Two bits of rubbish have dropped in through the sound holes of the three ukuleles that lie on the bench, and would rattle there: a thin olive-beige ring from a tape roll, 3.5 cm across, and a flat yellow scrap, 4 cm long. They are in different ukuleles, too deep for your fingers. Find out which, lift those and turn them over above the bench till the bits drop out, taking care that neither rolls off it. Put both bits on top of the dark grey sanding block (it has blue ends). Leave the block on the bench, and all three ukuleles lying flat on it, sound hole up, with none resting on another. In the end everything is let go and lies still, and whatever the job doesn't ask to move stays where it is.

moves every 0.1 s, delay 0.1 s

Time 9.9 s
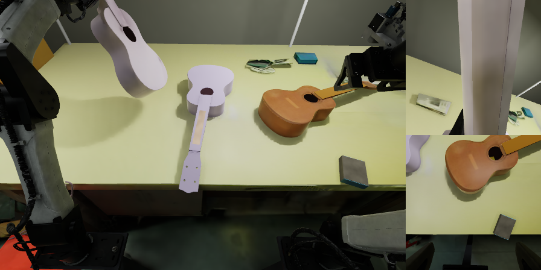C550 R587568340500589546600501499094 L427542434518517597587452493021

L551449448504496536490
L546461450501496537490
L539490459495496539490
L535513468491496541490
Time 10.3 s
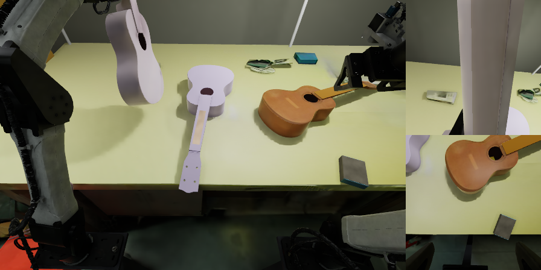C550 R587568340500589546600501499094 L452542424514532594599489489021

L527533472487496541490
L522547474483495541490
L514559479482495542490
L510570483480495544490
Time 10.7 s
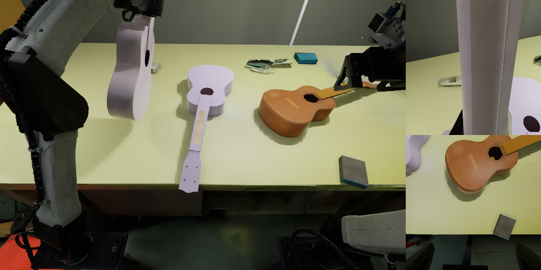C550 R587568340500589546600501499094 L465553416503547588597520486021

L505575485480495545490
L500574485482495546490
L497568487487493546490
L496561490491491546490
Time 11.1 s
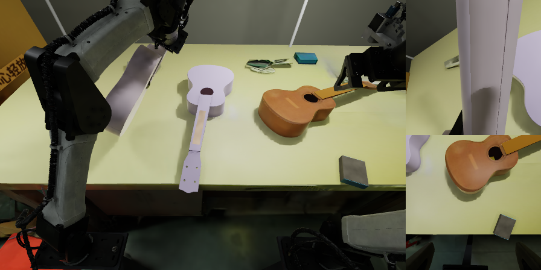C550 R587568340500589546600501499094 L473582412479562576581554478021

L491541493500487546490
L487526494507483546490
L483502493514481542490
L481484493518480538490
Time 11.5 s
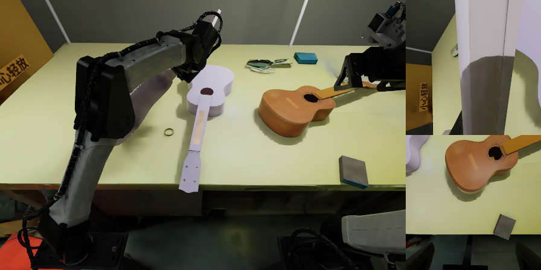C550 R587568340500589546600501499094 L476599411455553572561577482021

L481475491517482532490
L482474489514484527490
L484478489508488522490
L486483489504491518490
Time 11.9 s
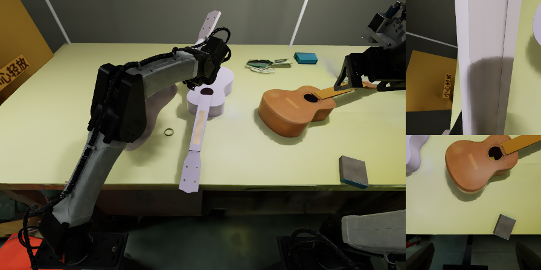C550 R587568340500589546600501499094 L474597411438530572546589503021

L489487490500494516490
L490490490498495514490
L491492490497496514490
L491492489496496514490
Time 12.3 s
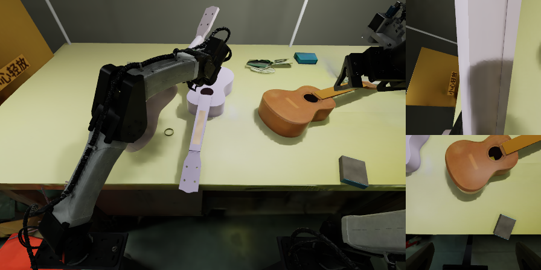C550 R587568340500589546600501499094 L473595411435525571544589509021

L491492490496496514490
L491491489496496514490
L492492489496496514490
L492492490496496513490
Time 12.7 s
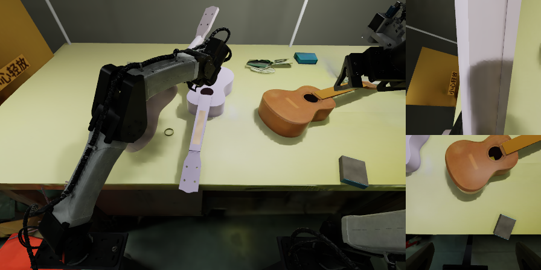C550 R587568340500589546600501499094 L473595411434524571543590509021

L492492490496496513490
L492492490496497513490
L492491490496497513490
L492490489496497513490
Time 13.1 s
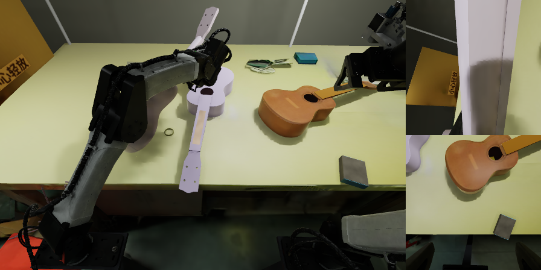C550 R587568340500589546600501499094 L473596411434524571543590509021

L492489489496496513490
L492489489496496513490
L484469497501497504490
L476449505506498495490
L463431514511499485490
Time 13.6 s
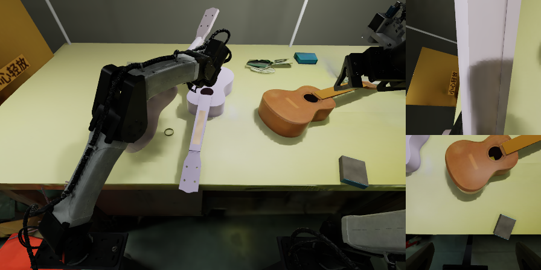C550 R587568340500589546600501499094 L473596411435525571544590509021

L450412521516500475490
L440393522521502470490
L438380519525504468490
L444377512529507467490
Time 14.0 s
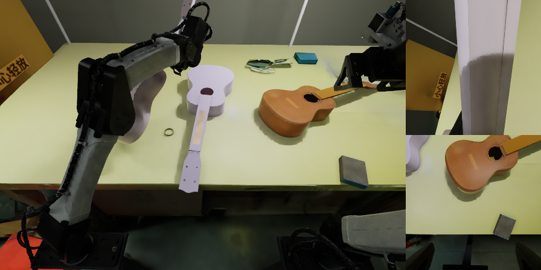C550 R587568340500589546600501499094 L460585421441534574564575516021

L452380509531509467490
L456388506533511466490
L457391506535513466490
L456396503536514464490
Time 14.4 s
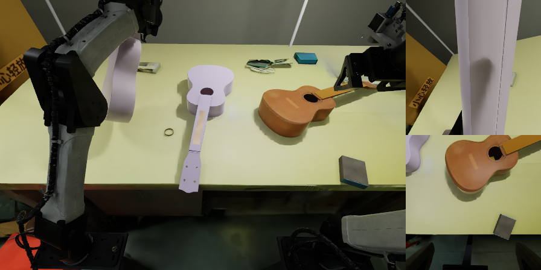C550 R587568340500589546600501499094 L443562429456533584585544527021

L457394501538514462490
L459401499538515460490
L461407497537516459490
L462429502533517457490
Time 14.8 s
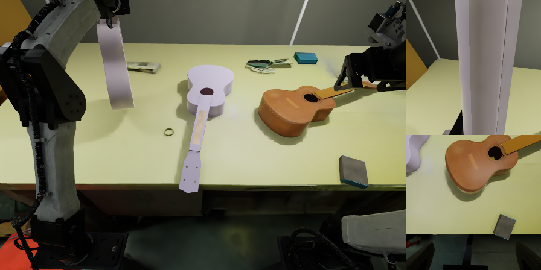C550 R587568340500589546600501499094 L425552435472528592596505527021

L462449507529517456490
L460464505524517455490
L460475504521518455490
L460493504516518455490
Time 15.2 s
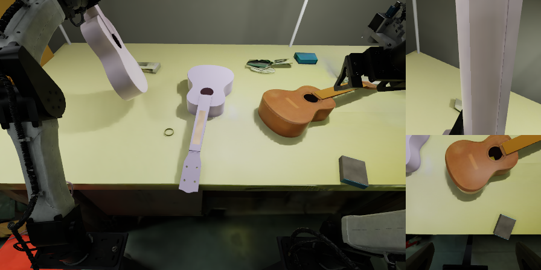C550 R587568340500589546600501499094 L404549439491520598588456517021

L460511505511517456490
L461530504505516457490
L462541501502516458490
L465545495499514460490
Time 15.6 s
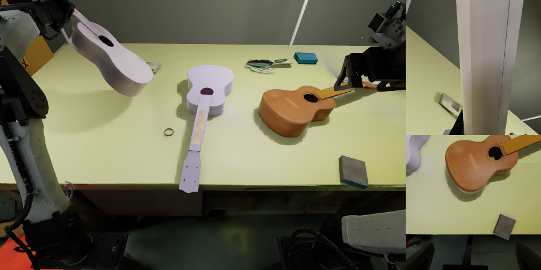C550 R587568340500589546600501499094 L387561440505521598567427512021

L466545490499513461490
L467543483498512462490
L468543479498511462490
L471542474496510462490
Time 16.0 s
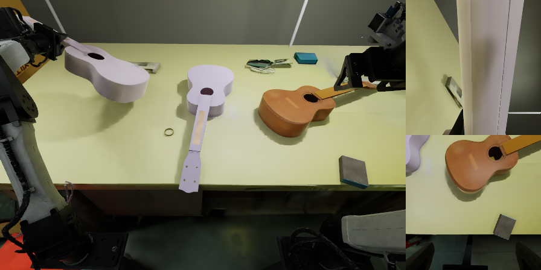C550 R587568340500589546600501499094 L369587436519526595533407518021

L474542471495510463490
L483540473496509468490
L491539477498509472490
L502534487500508481490
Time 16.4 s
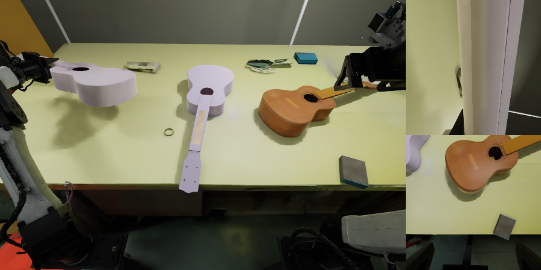C550 R587568340500589546600501499094 L358603428528526593508403524021

L509529494502507487490
L513523501503505494490
L515518504504504498490
L514514504504503499490
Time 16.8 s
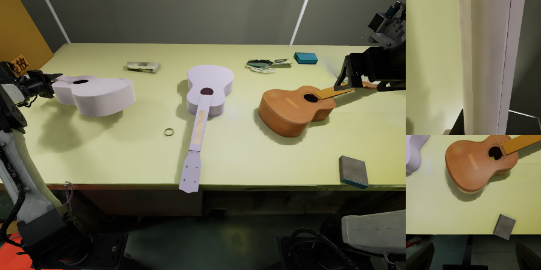C550 R587568340500589546600501499094 L356618426531524592500403525021

L513513504503503498490
L510518502502502499490
L506525500
L504528499500501499520
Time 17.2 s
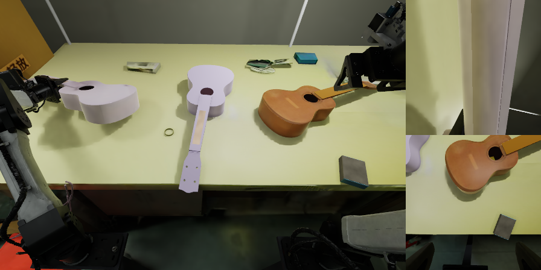C550 R587568340500589546600501499094 L358623427532523592502403523021

L504528499499501499520
L502506500498500503540
L500486502498500508526
L500482502496500510528
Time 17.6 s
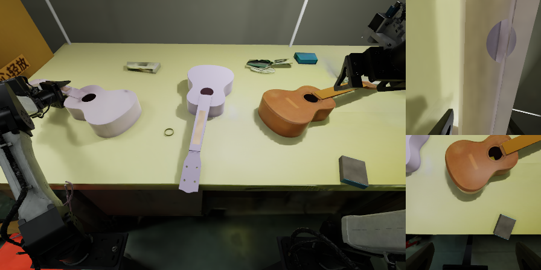C550 R587568340500589546600501499094 L359630426532524591502403525058

L500479502494500510516
L498479494495501507508
L497483484496502503500
L489478472498502502500
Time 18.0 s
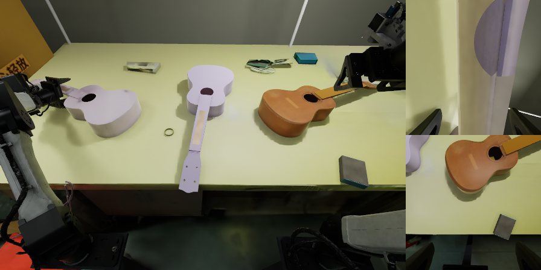C550 R587568340500589546600501499094 L358631426532531590507405530079

L484473464
L476466454
L473459451
L477440456504503504500
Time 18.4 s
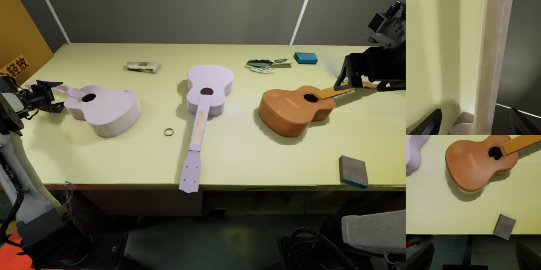C550 R587568340500589546600501499094 L352630416531535589506406534079

L483424463506504505500
L493410471506506505500
L499402477506506505500
L503401482506506504500
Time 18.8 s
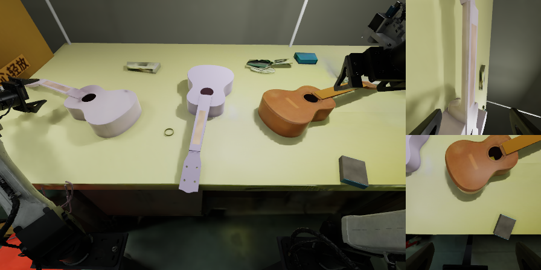C550 R587568340500589546600501499094 L343615406529534590508406533079

L507406483505506503500
L510432486503505501500
L511457487502504500500
L512475488501503499500
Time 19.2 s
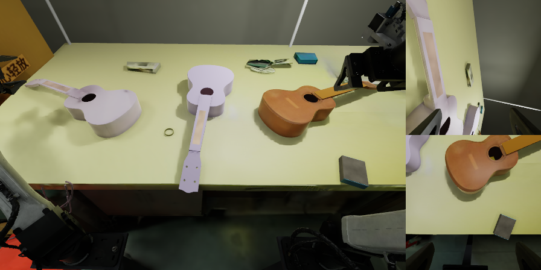C550 R587568340500589546600501499094 L341594405530531590513405528079

L510480490501503499500
L509478491502503500500
L508477491502503501500
L508476492503503501500
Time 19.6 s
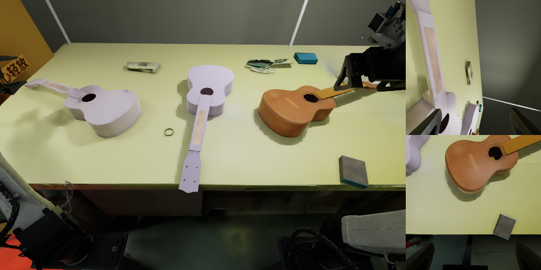C550 R587568340500589546600501499094 L342595404531532589511405530079

L507475492504502502500
L507474493504502502500
L507475493504502502500
L506474493504502502500
L506474493504502502500
L506474493504502502500
L500500500500500500500
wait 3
R490497518501498500468 L514492503499501504500
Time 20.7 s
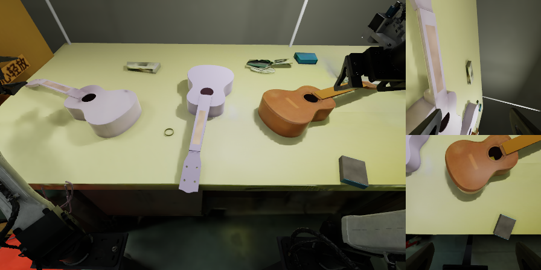C550 R587568340500589546600501499094 L342595404531533589510406531079

R481493536502496500468 L527484505498503509500
R465495555502494500483 L545474503495505516500
R456496565503495500500 L561460500494507522500
R450501563503497499500 L572450492494509528500
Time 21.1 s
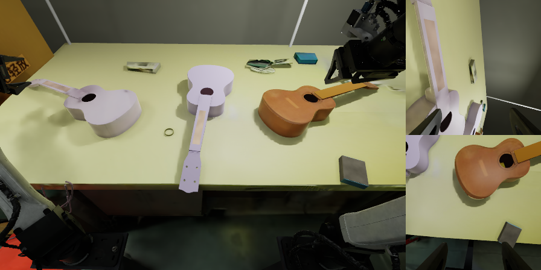C550 R579569351495590544600502507062 L348595405531538587517408534079

R448503561504499498500 L573451484493509531500
R444506554504500498500 L568461472491510532500
R439508551505500498500 L563473466489510531500
R435511544505501499500 L559485457487511530500
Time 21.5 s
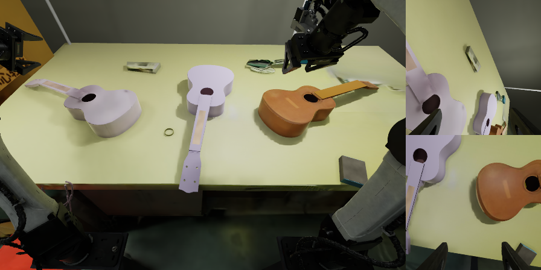C550 R559574368493591541599500516062 L372576402529549582547418532079

R432513539505501500500 L558491451486512530500
R430516533505501500500 L555492444486513531500
R429518529506500501500 L552491439486514532500
R427522522506500501500 L547492434487516532500
